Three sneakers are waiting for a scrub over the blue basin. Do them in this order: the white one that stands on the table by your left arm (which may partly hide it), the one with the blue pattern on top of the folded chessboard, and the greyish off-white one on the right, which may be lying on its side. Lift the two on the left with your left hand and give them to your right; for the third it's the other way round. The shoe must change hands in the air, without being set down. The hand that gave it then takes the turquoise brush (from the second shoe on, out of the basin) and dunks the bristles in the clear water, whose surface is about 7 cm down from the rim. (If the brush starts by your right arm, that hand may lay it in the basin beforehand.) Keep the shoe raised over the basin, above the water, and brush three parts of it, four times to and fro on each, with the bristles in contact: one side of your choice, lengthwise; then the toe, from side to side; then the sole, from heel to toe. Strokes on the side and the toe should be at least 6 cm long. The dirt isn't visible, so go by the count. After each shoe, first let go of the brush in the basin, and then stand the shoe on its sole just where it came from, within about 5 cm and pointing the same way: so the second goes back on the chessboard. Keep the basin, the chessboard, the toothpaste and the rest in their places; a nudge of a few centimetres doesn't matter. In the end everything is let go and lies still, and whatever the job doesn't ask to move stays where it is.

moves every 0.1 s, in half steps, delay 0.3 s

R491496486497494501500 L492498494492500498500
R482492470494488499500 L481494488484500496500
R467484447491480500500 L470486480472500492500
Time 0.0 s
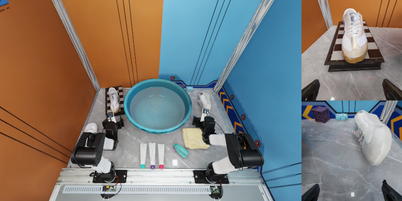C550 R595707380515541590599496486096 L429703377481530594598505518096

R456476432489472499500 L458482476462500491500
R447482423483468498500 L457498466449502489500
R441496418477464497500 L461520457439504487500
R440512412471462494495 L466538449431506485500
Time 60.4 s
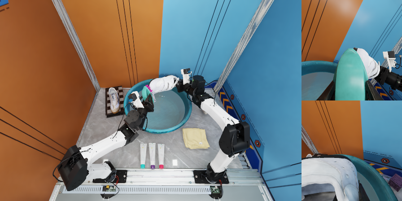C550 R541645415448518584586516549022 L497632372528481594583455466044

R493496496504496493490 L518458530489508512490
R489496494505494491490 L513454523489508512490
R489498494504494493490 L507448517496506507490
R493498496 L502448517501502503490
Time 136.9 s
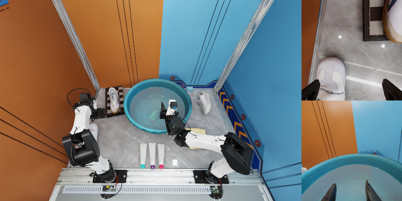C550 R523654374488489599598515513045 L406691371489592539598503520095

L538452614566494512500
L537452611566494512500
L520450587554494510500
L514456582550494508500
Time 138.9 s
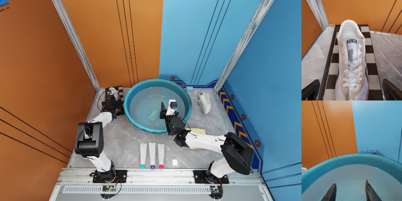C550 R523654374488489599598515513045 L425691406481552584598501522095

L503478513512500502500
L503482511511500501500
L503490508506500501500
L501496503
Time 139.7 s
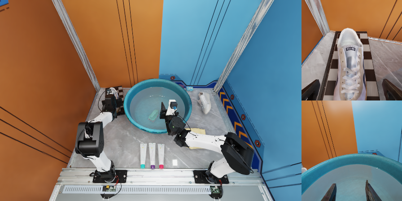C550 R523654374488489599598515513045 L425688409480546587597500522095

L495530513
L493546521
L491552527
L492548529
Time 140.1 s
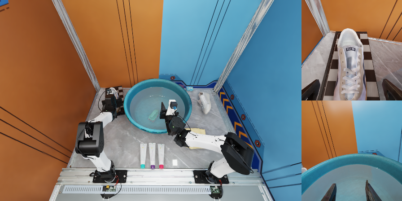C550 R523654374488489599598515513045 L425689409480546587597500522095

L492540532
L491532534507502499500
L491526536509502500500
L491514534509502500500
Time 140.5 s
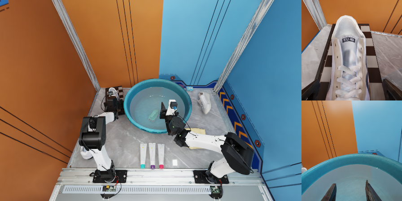C550 R523654374488489599598515513045 L425701412480549585597501523095

L490502533511502501500
L491498527507502499500
L493502519
L492504512
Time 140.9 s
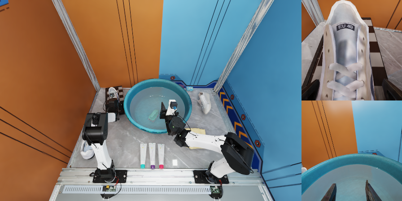C550 R523654374488489599598515513045 L424706415480547586597500523096

L493506510
L492502507
L493498505
L491498504498500499460
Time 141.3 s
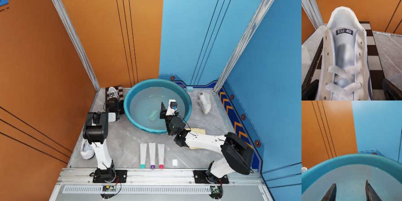C550 R523654374488489599598515513045 L424705417480545587597500522096

L492498503498500499460
L495500502498502499460
L503504499497502501460
L503504499497502501460
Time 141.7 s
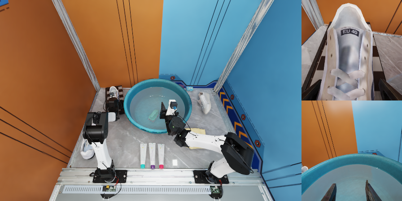C550 R523654374488489599598515513045 L423704417480545587597499523075

L503504499497502501460
L503474499
L503446499
R498498499 L497416496499504502490
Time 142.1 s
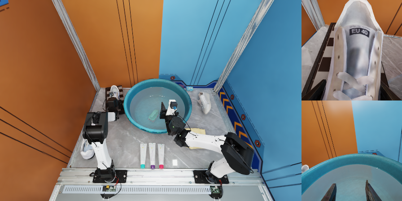C550 R523654374488489599598515513045 L423704417480545587597499523075

R500498500 L492386494503508504490
R500496500 L486356497511510506490
R500496500 L486354511521506507490
R500496500 L487354520529504506490
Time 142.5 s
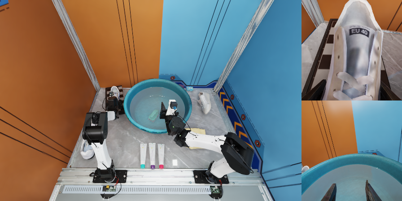C550 R523654374488489599598515513045 L424706415482553583598501521075

R500490500496500495500 L490346515532512512490
R500484500492500494500 L487334507534520517490
R500484500494500495500 L486340509535518516490
R504484497 L490350515537512512490
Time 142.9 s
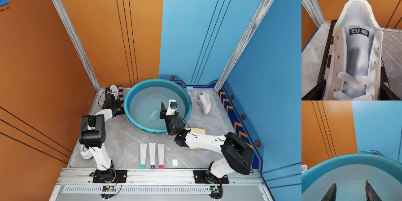C550 R523654374488489599598515513045 L422699414484556581598503518075

R507480495495500497500 L493344514537516515490
R507472495494500495500 L510334507537524519490
R507468495495500497500 L508338506538520518490
R507472495 L506344510540514514490
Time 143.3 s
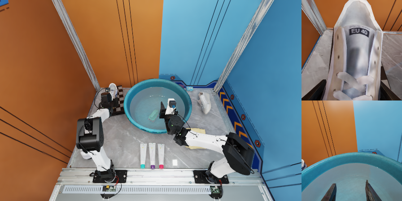C550 R522655374488493599598511513045 L420692412487554583599507511074

R507476495495500497500 L516336508541518517490
R507484495496500495500 L512354508538514513490
R509474496494500495500 L516342504539518516490
R510474494 L510348507538514513490
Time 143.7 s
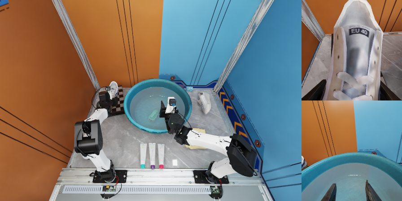C550 R522652374488495599599510513045 L421686411492551585599511503074

R510468494495498497500 L525336499540520518490
R510474494 L520348501539516516490
R507470495493498496500 L532336494542522519490
R507474495495500497500 L528348499541518517490
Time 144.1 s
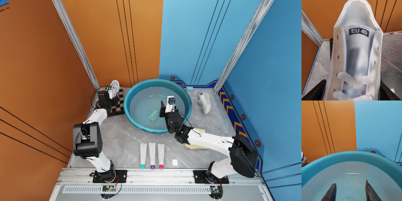C550 R522651374488499599599508512045 L424681410496550587599515496074

R507472495494500495500 L535348493541520517490
R510472494492498494500 L547344488542524519490
R508474493494498495500 L543356491538520518490
R511470492492498494500 L557348485541526521490
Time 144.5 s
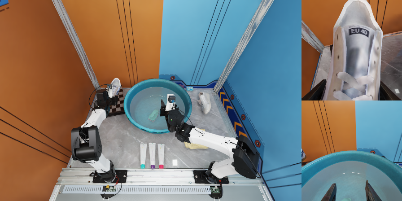C550 R522649375487502599599506513045 L426675408499546589597521490074

R511476492495500497500 L544364489539520516490
R510474494492500494500 L555362481540524518490
R511470492490500493500 L567360476541528521490
R511472492494500495500 L557370478540524518490
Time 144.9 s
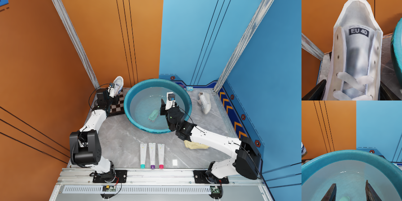C550 R522646375487506599599503513045 L432668406505543590594528481074

R513472493492498494500 L567372471542528519490
R513476493488498492500 L571382467541528521490
R512470495488498492500 L585388463542532524490
R512466495488498492500 L595388459543534525490
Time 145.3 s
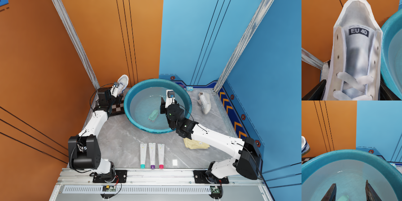C550 R522644375487510599599500513045 L440662404513538591589537472074

R512476495486498488500 L596390458546536524490
R512484495485498485500 L594392458549534523490
R509488496483498485500 L591394459552534522490
R507498499483498485500 L590394461554534521490
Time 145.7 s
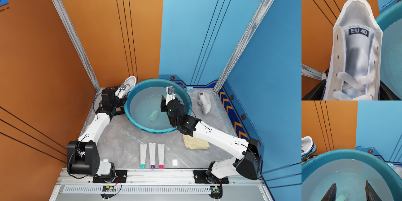C550 R522638375486514598599498514045 L453660399523537590579548460074

R505506503481498484500 L588392460555534520490
R504510505481498481500 L589392458557536516490
R503510506481498481500 L588394456560536515490
R503510506481498484500 L586396456559536512490
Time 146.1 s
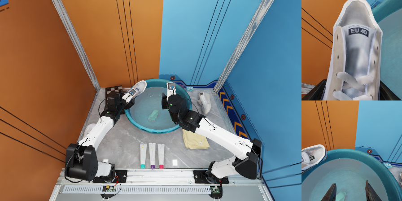C550 R523634375486520597599495515045 L467661394535535587564560451074

R505514503487498486500 L562394467555526506490
R504516505487500486500 L554392469553524503490
R502516505488498489500 L546394472552520500490
R500510509489498490500 L547398470550520499490
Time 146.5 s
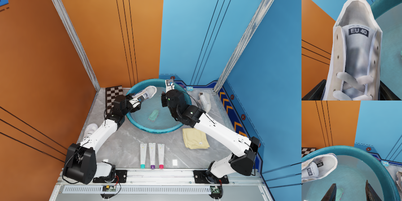C550 R523633377487527595598490517045 L480662389547532583547570446074

R503510506491500491500 L542400470547518497490
R504510505493500492500 L538400475546518494490
R503508504493500492500 L530400477544516493490
R503508504495500493500 L526402480542514493490
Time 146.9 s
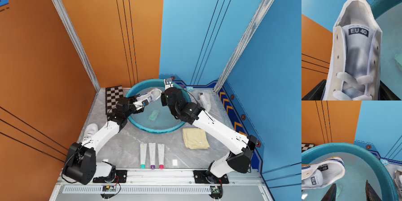C550 R523634378488532594598487517045 L486662386552529580539576448074

R503506504495498493500 L524404479540512492490
R503506504494498495500 L526406480539512491490
R502504505494498495500 L524410481537512490490
R501504503497500494500 L521410482535510489490
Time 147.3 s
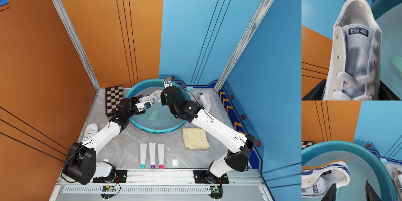C550 R523635379488534593597485518045 L489661385556526579533580450074

R502506501497500494500 L515410485533508488490
R503506499497500494500 L512410486531508487490
R503504499 L508410488531506487490
R502502496 L507410490531506487490
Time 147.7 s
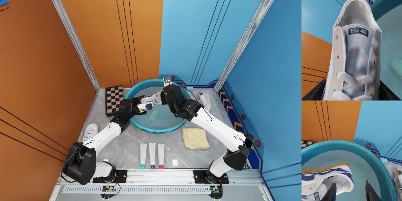C550 R523635380488535593597485518045 L492661383558525578531581451074

R504502497 L507410490531504487490
L507412490530504486490
L506414489530504486490
L505422491527504487490
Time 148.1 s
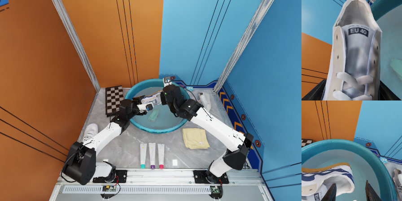C550 R523635380488536593597484518045 L492661383559525577530582451074

L503438495521502490490
L501464498513500493490
L501486503506500497490
L500496504
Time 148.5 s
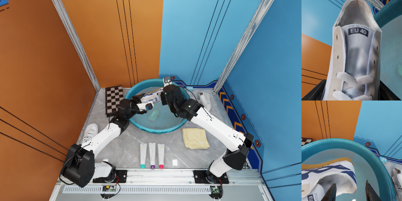C550 R523636380489537592597483519045 L493652382561514578533585459074

hold
L498506504
L498508504
L498508504
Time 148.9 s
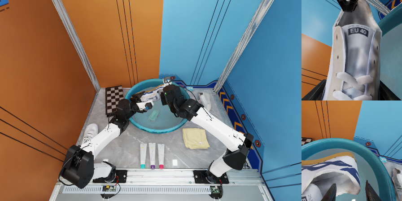C550 R523636380489537592597483519045 L493649382562509578534586463074

L499508502
L501508503
L501508503
L499508502
L499508502
R504506500503510504500 L501508503
R508512497504518509500 L501508503
R511524513505524512500 L499506502
R509538527507526513500
R504536527503520511500
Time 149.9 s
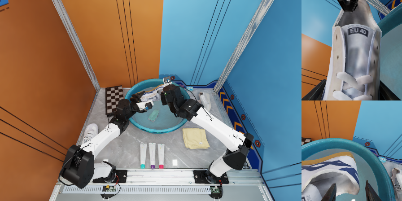C550 R524635380492536593597483515045 L493649382562510578534586462073

R502534530503514508500
R502524530503510508500
R504520531504508509500
R505518525503508506500
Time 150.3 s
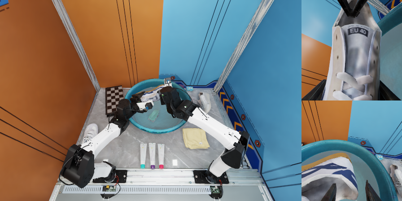C550 R524640383499534594599486506045 L493649382562510578534586462073

R502520522502506505500
R502518519
R502520522
R502518522
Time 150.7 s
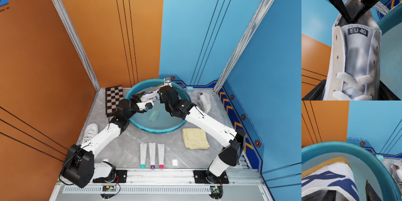C550 R524641387501533595599488503045 L493650382562511578534586462073

R502514519
R500512513
R500506509
R499506506
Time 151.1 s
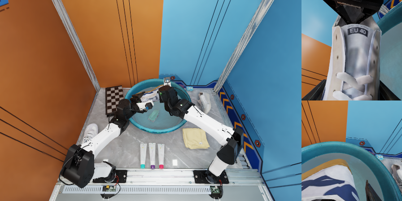C550 R525643389502533594599488502045 L493650382561511578534586461073

R499506506
R498504504
R498504499
R500504500501498503460
R500504500501500503460
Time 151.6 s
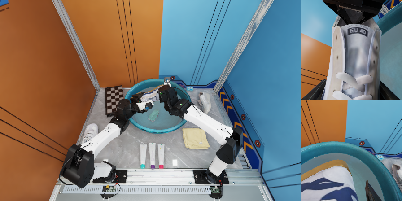C550 R525643390502533594599488502045 L493650382561511578534586461073

R503500499501500503474
R498496499502500505485 L501496498
R498496499501500507486 L501496498
R498496499501500507487 L500496500
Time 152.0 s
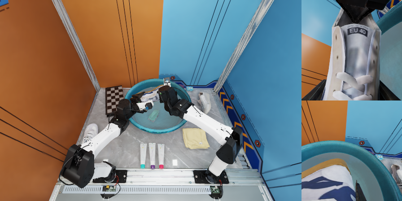C550 R525644390503533594599486502014 L493650382561511578534586461073

R498496499501500507490 L500496500
R498496499502500505490 L500496500
R498496499502500505490 L503496499
R498496499 L501496498
R498494499 L500496500
R499494497 L500494500
R499494497 L500494500
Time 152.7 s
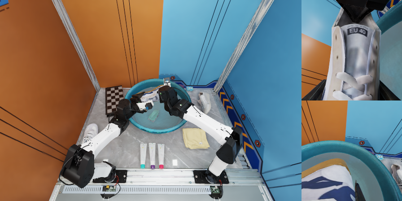C550 R525644390503533594599487502013 L493650382561512578533586461073

R499494497 L503494499
R499494497 L500494500
R501494498 L500494500
R501494498 L500494500
R499494497 L500494500
R501494498 L500496500
R501494498 L500496500499500497524
R501494498 L503494499499500497524
R501494498 L501496498499500497521
R500490500 L499516502495500504500
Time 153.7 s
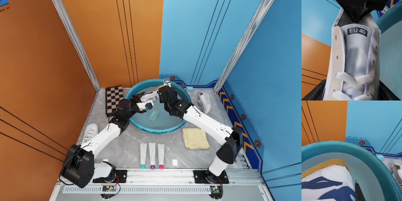C550 R525645390503533594599487502013 L493650382561511578533586462074

R503492499501498494490 L501524503494500508500
R501492498501498494490 L501526503494500508500
R501492498501498494490 L484524483494498508500
R503492499 L468522461494498508500
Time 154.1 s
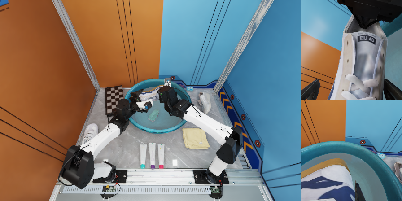C550 R525645390502533594600491501013 L493646382562506578537586464095

R509492505502498496490 L450520440490498506500
R515492510503498495490 L438524428488496505500
R516492513 L433542434481494506500
R535488532505488498490 L436576449460488499500
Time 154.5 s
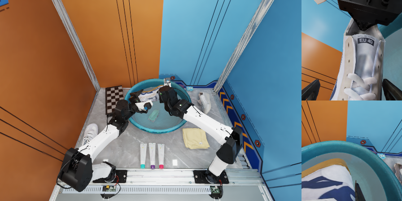C550 R525645390501533594599489503013 L491643377563504578537586465095

R549480548509478500490 L439602466443484493500
R556470554512468502490 L449618489429480488500
R550456551515460506490 L456626507422478485500
R530448538518452509490 L470634523420476485494
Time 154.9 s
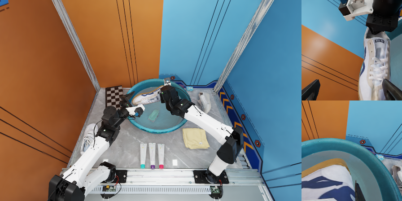C550 R530648393499536593598483508013 L481635365560499580544584469095

R515448528518446509490 L474624534420474485494
R506454519517444507490 L483616541424472486495
R503460515516444504490 L490614540426472486500
R503466508516446504490 L501620541425472488500
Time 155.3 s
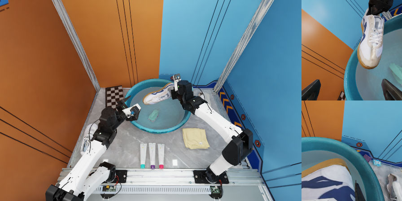C550 R543646401486535593596481522013 L477644366555515582554569451091

R500468504516448504490 L508620540426474491500
R497470496516452504490 L520622540427474494500
R495468493517454502490 L524626537426474495500
R492470489517458502490 L531630532428476499500
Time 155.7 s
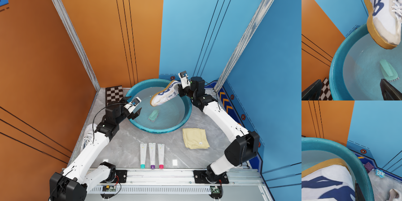C550 R548643405467532589589480541013 L479652373550533581565547441089

R490472488517460502490 L531630527431476503500
R489476486517466502490 L533632519435478507494
R490480484516470504490 L533630515438480511494
R490484484516474504490 L528624510442480513500
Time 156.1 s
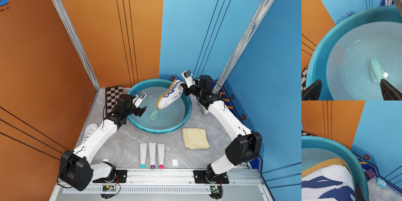C550 R551641405453528583581476554013 L487663380546550573572526436089

R490486484516476504490 L529624506443482515500
R492486485514478503490 L529624501446482517500
R494484486514480503490 L526622498448484518500
R493484487512484502490 L512610490454486519500
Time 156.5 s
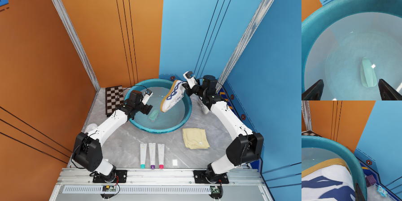C550 R551640404444524579574472561013 L496673386543564563576511436084

R495486488512486504490 L505602487459488519500
R495490488510486503490 L498592483463490519500
R497494489507488504490 L499588484466490518500
R497494489505490503490 L496588482468492519500
